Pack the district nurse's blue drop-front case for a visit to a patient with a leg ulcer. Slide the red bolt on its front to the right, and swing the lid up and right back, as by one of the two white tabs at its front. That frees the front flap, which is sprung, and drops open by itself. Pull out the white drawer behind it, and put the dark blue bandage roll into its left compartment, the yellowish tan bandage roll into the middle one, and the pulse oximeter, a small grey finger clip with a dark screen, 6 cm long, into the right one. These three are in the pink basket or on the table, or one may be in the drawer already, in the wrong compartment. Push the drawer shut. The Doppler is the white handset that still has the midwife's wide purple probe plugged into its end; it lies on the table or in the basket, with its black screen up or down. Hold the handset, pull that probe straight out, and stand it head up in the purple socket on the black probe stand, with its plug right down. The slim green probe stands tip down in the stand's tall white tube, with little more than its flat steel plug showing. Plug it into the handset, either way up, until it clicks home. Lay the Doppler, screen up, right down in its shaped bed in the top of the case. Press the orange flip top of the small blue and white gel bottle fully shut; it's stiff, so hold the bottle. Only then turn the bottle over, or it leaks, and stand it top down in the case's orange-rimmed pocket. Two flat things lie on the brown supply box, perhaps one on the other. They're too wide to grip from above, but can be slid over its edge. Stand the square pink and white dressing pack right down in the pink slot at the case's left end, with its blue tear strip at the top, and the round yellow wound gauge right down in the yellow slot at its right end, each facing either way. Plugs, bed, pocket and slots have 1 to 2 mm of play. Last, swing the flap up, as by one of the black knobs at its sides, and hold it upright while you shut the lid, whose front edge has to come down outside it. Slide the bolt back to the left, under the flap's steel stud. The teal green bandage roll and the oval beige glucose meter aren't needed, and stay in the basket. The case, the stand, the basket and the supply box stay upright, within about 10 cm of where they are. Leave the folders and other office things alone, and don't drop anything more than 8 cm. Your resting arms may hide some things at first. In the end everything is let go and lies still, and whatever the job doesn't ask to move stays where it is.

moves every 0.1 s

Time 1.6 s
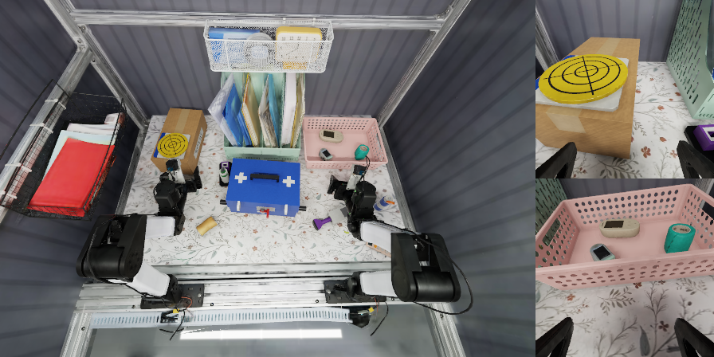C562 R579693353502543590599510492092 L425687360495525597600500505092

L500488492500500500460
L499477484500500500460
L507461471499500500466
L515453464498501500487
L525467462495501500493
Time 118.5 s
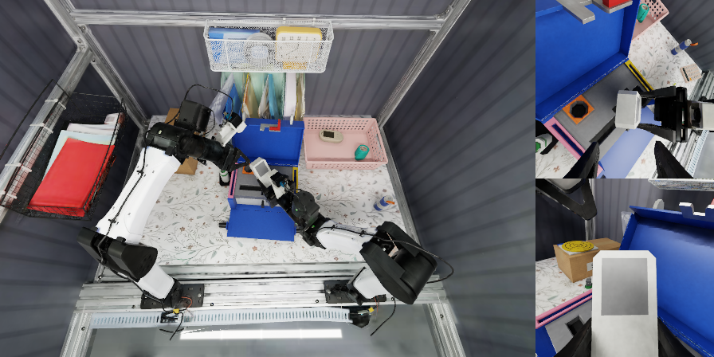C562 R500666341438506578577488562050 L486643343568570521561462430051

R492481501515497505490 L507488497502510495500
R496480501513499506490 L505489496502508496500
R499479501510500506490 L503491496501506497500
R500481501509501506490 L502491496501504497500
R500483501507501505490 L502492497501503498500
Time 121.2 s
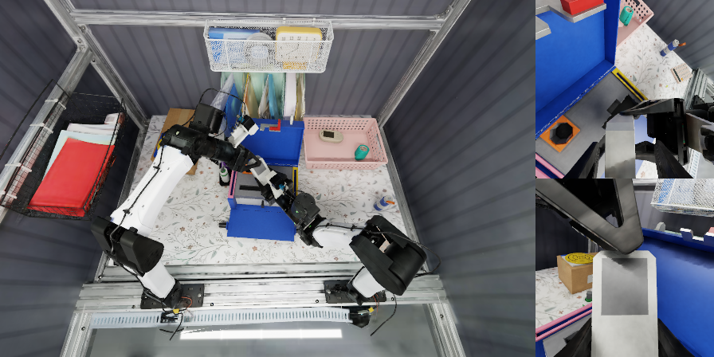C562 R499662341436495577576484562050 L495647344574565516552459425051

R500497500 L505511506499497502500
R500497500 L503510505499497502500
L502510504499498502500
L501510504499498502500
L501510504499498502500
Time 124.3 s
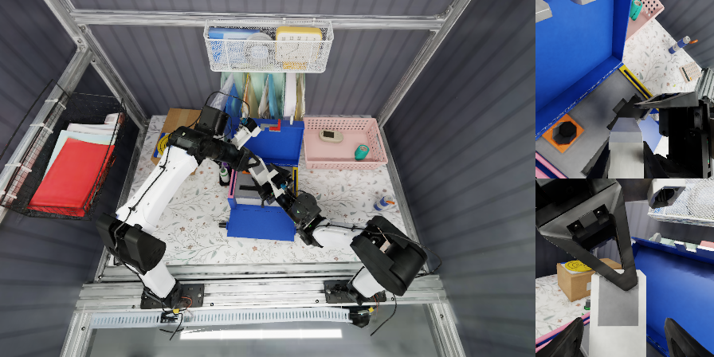C562 R499659341437490577577485562073 L495651345571569517556461427026

R500509500497500497500 L502494499500500497490
R507508491 L502495500
R515507482 L502495500
R522507473 L500497500
R524505470 L499499500
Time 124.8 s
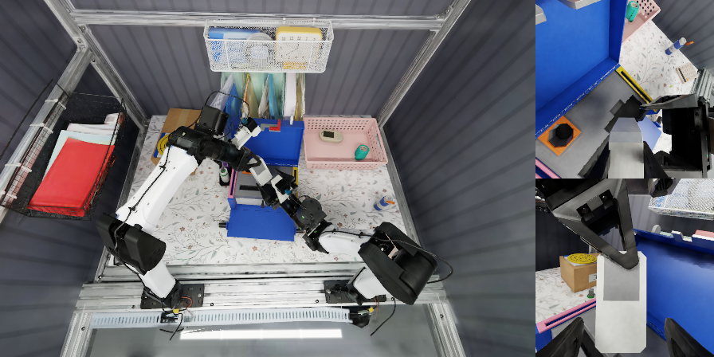C562 R503661336436494577576484563073 L496651345572567516555459427026

R516504479 L484496504503498504490
R509501489 L471493508504496509490
R503500497 L467492509504495511490
R503500498 L460492513506493514490
R503500498 L457499514505493518490
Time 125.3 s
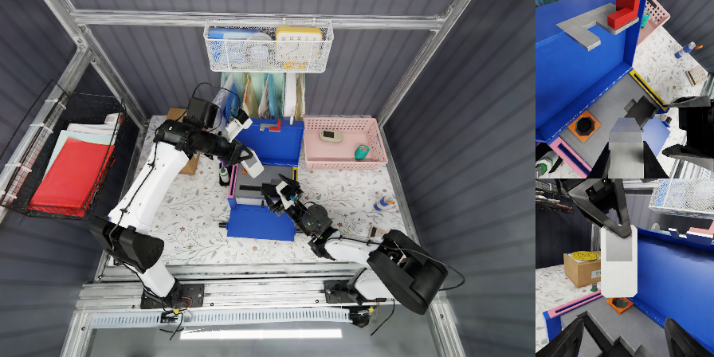C562 R505662332436494576576484563073 L489646349569569523559466427026

R502501498 L455504514504493520490
R502500498 L451510517504492521490
L450519517503492522490
L451525516502492522490
L454528516503493521490
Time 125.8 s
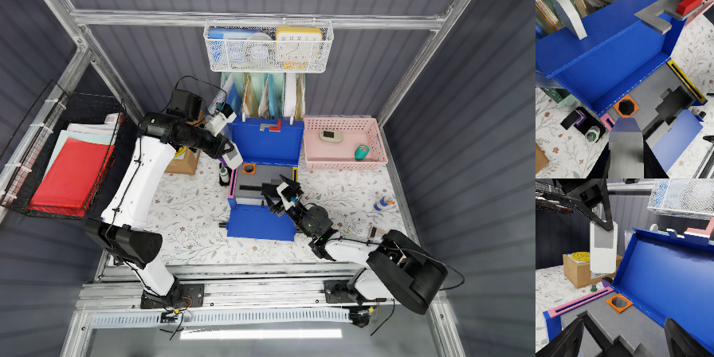C562 R506662332436493577577484562073 L474645355552578535571483432026

L460528515503494519490
L465528513503495518490
L470524511503495515490
L477516509504496512490
L484514507503497509490
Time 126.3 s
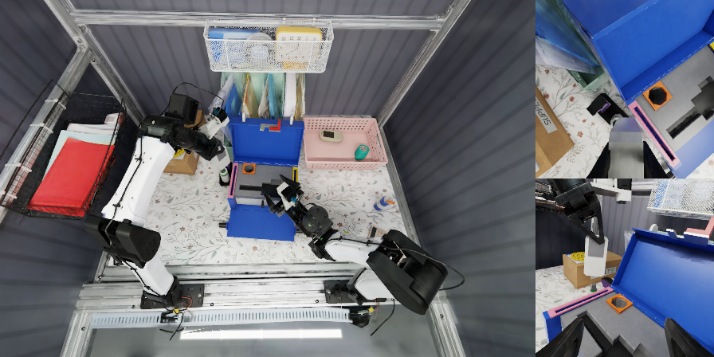C562 R506662332436493577577484562073 L464654359538584539576495436026

L489512506503498507490
L492511505503499506490
L493511504503499506490
L493511503502499505490
L493510503502499505490
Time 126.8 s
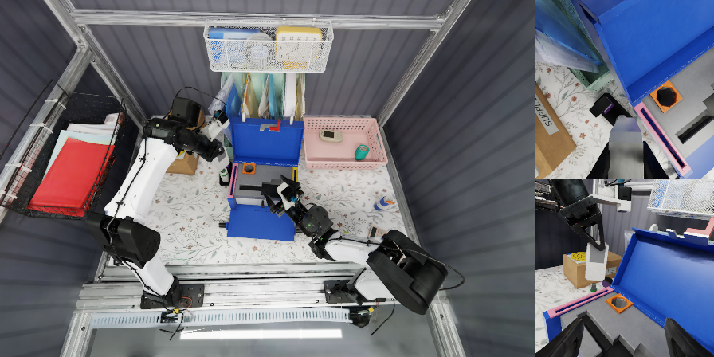C562 R506662332436493577577484562073 L464658361536585539577497436026

L494510503502498505490
L494508502502499505490
L493506501502499505490
L493504500502499505490
L493503500502499505490
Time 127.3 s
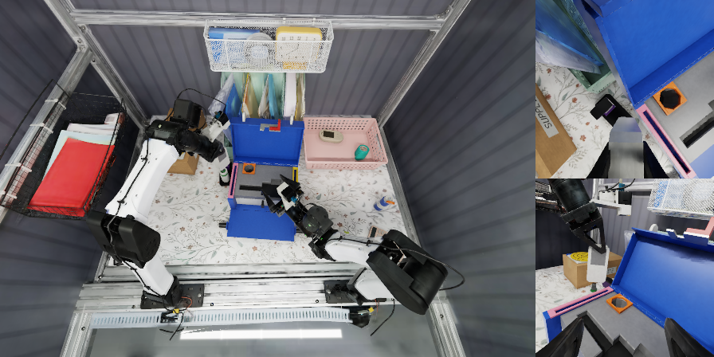C562 R506662332436493577577484562073 L464660362536584540577498436026

L493503499501499505490
L493502499502499505490
L494501498501499504490
L496500498501499503490
L498496499
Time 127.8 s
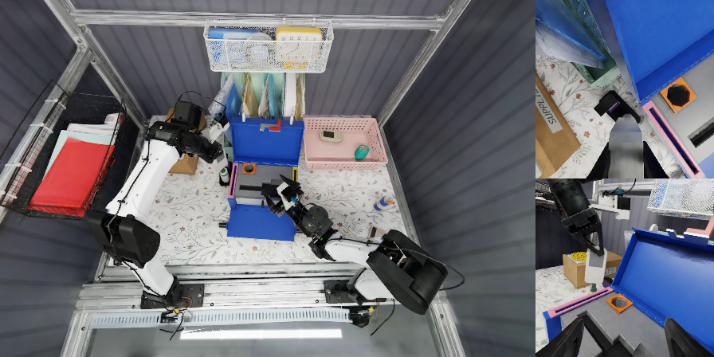C562 R506662332436493577577484562073 L462661362531586541578501437026

L500495499
L501497499
hold
hold
hold
L500504499500501499490
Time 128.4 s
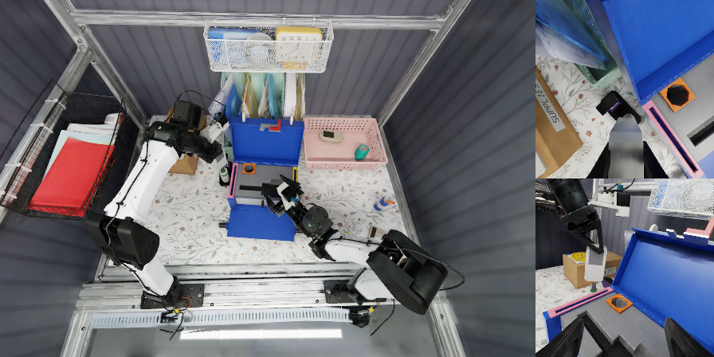C562 R506662332436493577577484562073 L462660362531585542578502437026

L500507499501501498490
L500509499502501498490
L500505500503501498490
L501499503503501497490
L501499503
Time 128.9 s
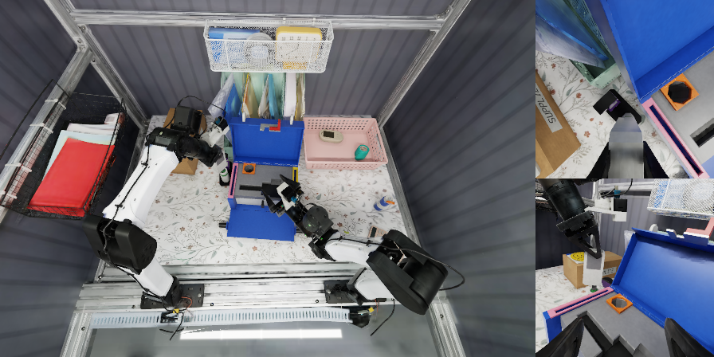C562 R506662332436493577577484562073 L462663361531585543577503437026

L501499503
L501499502
hold
hold
hold
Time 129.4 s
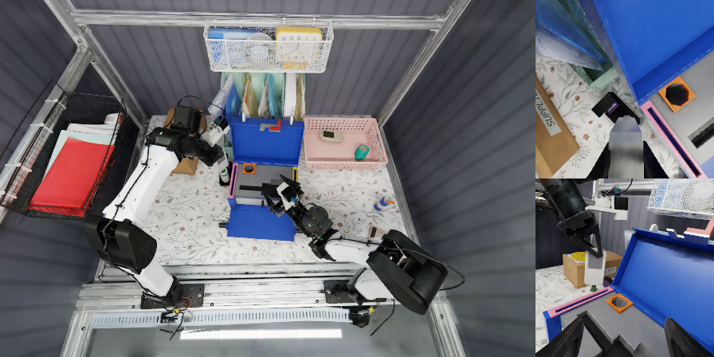C562 R506662332436493577577484562073 L462663361533584543577502436026

hold
hold
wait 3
L501503501
L501505502501499500490
L501507502
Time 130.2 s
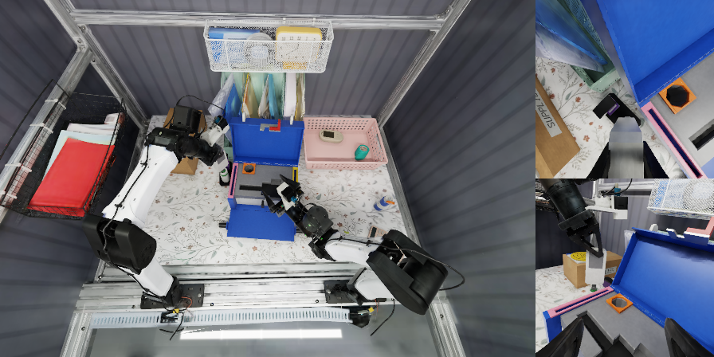C562 R506662332436493577577484562073 L462663361534583544577502436026

L501510501
L501509501
L500509502
L500507502
L500507501
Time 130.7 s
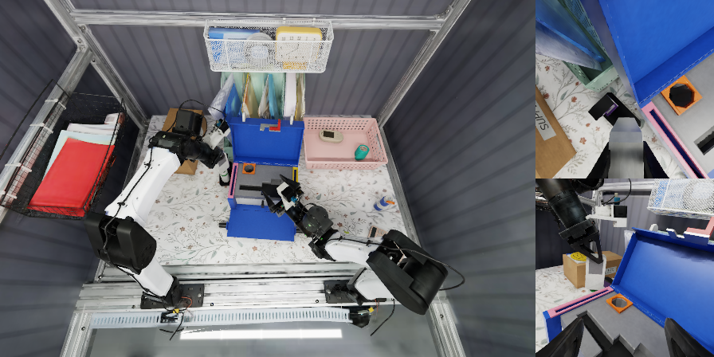C562 R506662332436493577577484562073 L462667361534584543577501436026

L499507500
L499508499
L498506499500499501490
L498506500
L498506500
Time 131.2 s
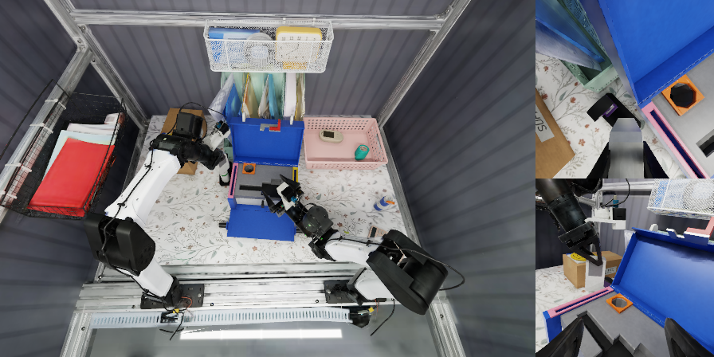C562 R506662332436493577577484562073 L462668361535583544577502436026

L499506500
L499506500
L499506500
L499506500
L499506500
L499506500
L498506500
L498506500
L498506500
L499505499
L499505499
L499505499
L498501498
L498496496497500502490
L498490495497500502490
L497485495497500502490
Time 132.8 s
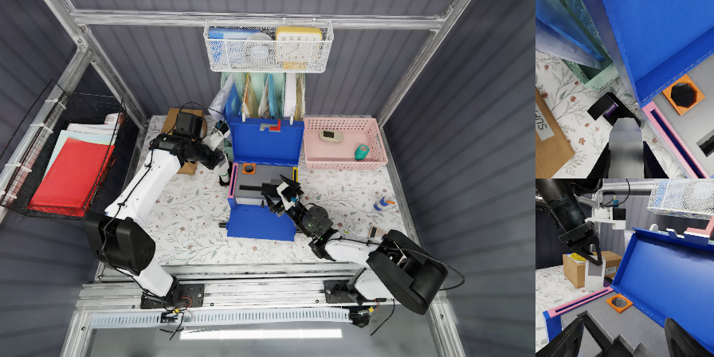C562 R506662332436493577577484562073 L462668361534584543577501436026

L498476494497500501490
L498466494
L499458493
L500454493
L500455493
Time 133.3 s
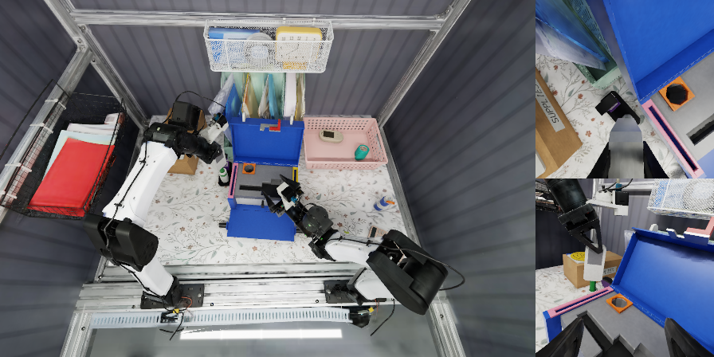C562 R506662332436493577577484562073 L461659361532585542578502437026

L501457494
L502456496500501499490
L502455498502501498490
L502466495
L501478492
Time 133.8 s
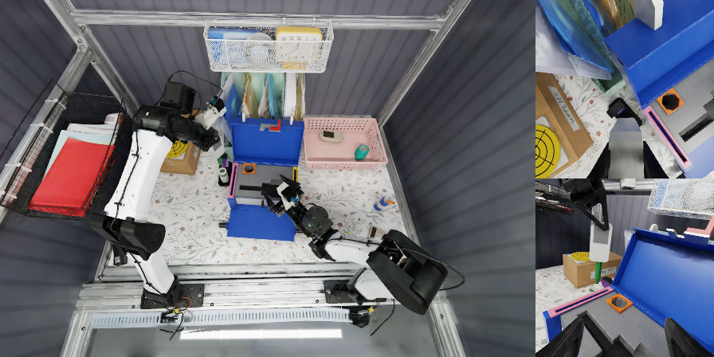C562 R506662332436493577577484562073 L462646364532583545578504437026

L502488489
L502489491
L503487494
L503485495502501498490
L503486496502501498490
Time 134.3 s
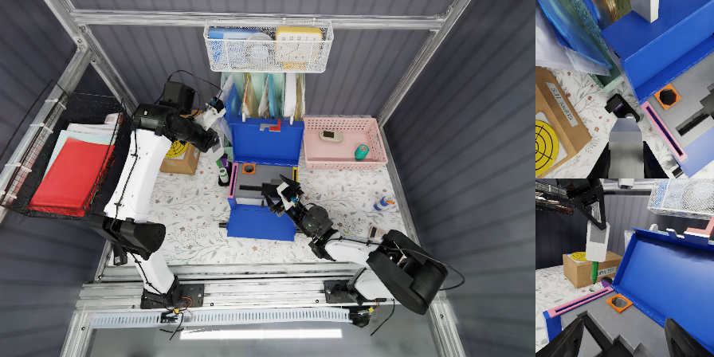C562 R506662332436493577577484562073 L461645362531584543578503437026

L503490497
L502494497
L502497498
L502498498
L501498499
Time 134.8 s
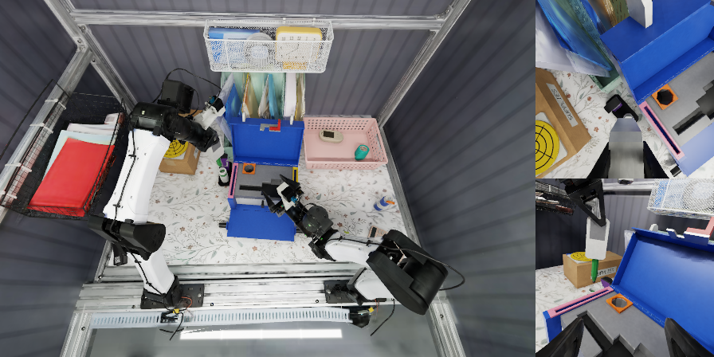C562 R506662332436493577577484562073 L462644362532584543577503437026

L501498500
L500498500
L500498500
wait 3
L500498500
hold
hold
R509508494494498499500 L493498487503504506490
R517515487488497498500 L486498474505507512490
R522515484483496497500 L482499462508510518490
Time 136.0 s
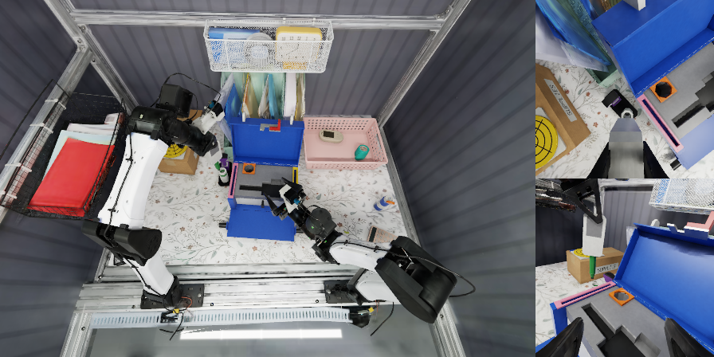C562 R509663329435497576575486564073 L460645356530586542575505435026

R522513485479495496500 L481497459511512522490
R513515491482496496500 L487497475510509517490
R506522490478495494500 L490504481510510519490
R501526489474494492500 L491512483510510521490
R497518488471494492500 L493521475509511525490
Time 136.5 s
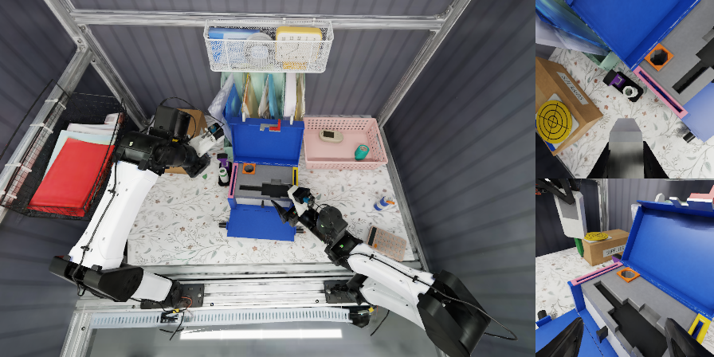C562 R514665324432513572572495569073 L457644343521586547565524428026

R493506488471494494500 L494517472511512526490
R488508487469494493500 L494513474513511526490
R485516485467494492500 L493513477514511526490
R484518482467494491500 L493516478514510527490
R482518481467493491500 L493517479514509528490
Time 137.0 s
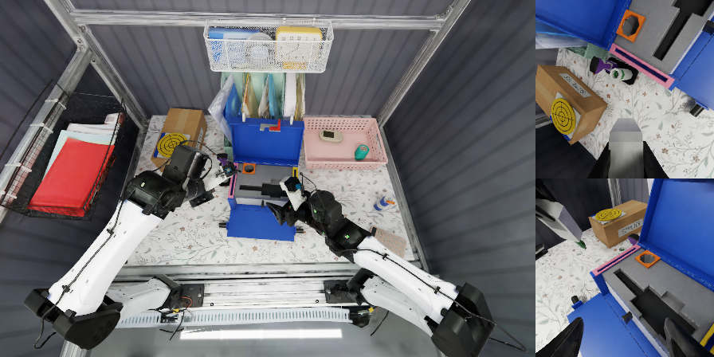C562 R509662320428537559567513573073 L458652327508584553541546421026

R482515482467494492500 L493517479514509528490
R481510483468494492500 L492516479514508528490
R487507488476496494500 L490516479514508528490
R493505492484498496500 L490515479515507528490
R500507493490499498500 L490516478515507528490
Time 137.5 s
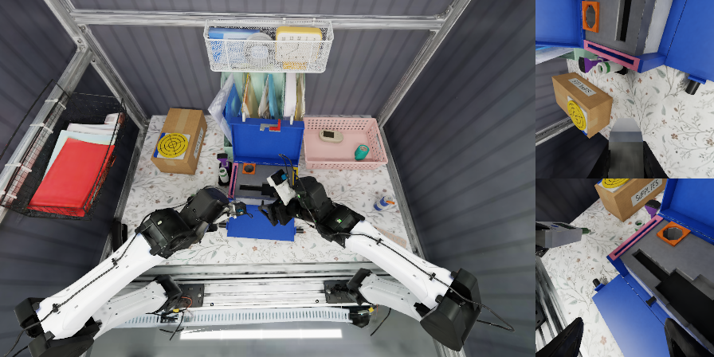C562 R503665316429559539564529571073 L460662311496576564507564424026

R500506494494500499500 L490515478516506528490
R493504492488498498500 L492515479516506528490
R487504488482496497500 L493514480517505528490
R481502485476495496500 L496514482517504528490
R479501483473494495500 L499516483517504529490
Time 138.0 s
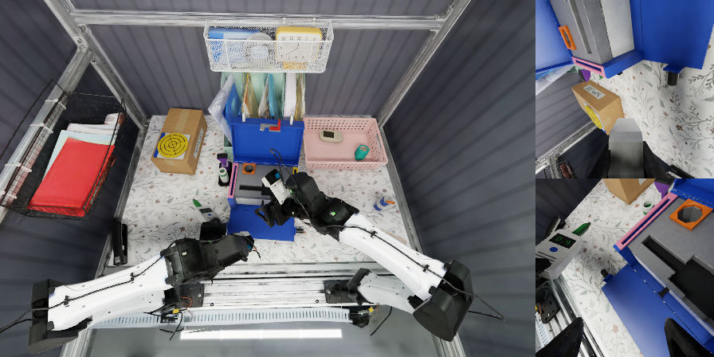C562 R501666313430565529563537568073 L464669300491567574480572433026

R478502481471494494500 L503517486517504530490
R477504480470494494500 L506515488518505530490
R473506479469494493500 L500506495517503523490
R470506479468493493500 L492497502515501516490
R464505482470494493500 L487489507513499511490
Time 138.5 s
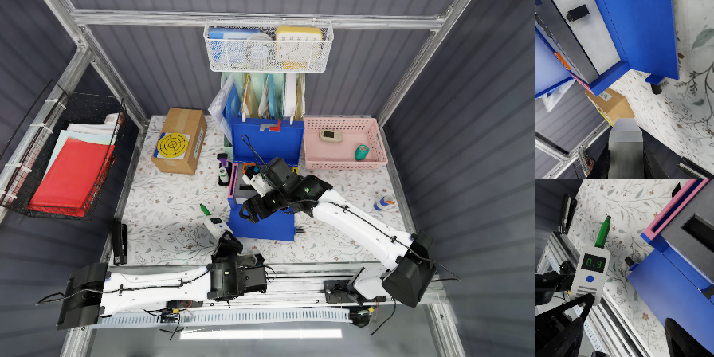C562 R487666309434575499561554558073 L471678293485557581460571442026

R464504485473495494500 L485488508511499511490
R468503486477496494500 L486490507510500512490
R480502488482497495500 L486491507509501513490
R485502490485498496500 L487491507509501513490
R487503492487499496500 L488492507508501512490
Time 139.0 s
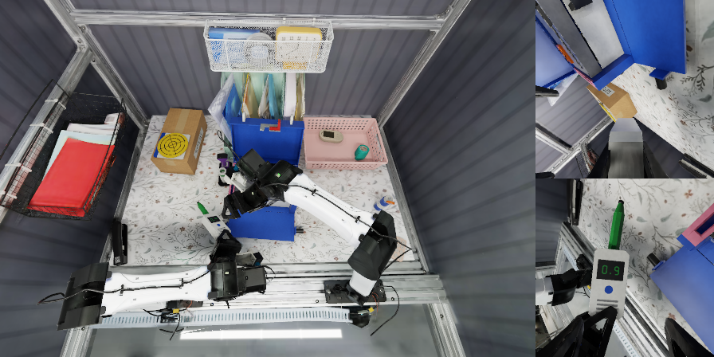C562 R476666307438576482561562550073 L469677294483554582460573444026

R485503494488499497500 L491493505507501510490
R485504494489499497500 L494494504505501507490
R488504494490499497500 L497495503503501504490
R490503495491499497500 L499497502
R491503495491499497500
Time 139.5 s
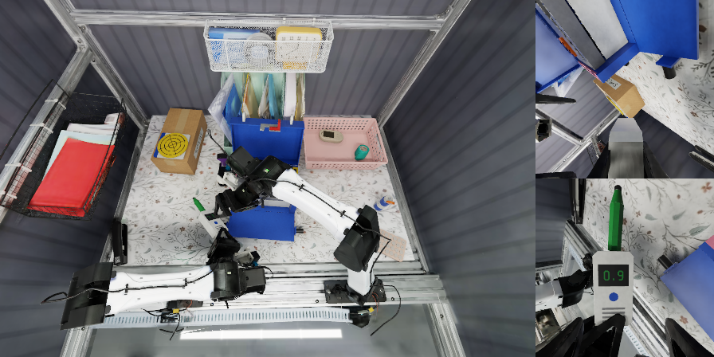C562 R471666306439575475561565546073 L467676295479547586453572449026

R491504496491499497500
R491505496492499497500
R494505495493499497500
R497505495494499498500
R499504495494500498500
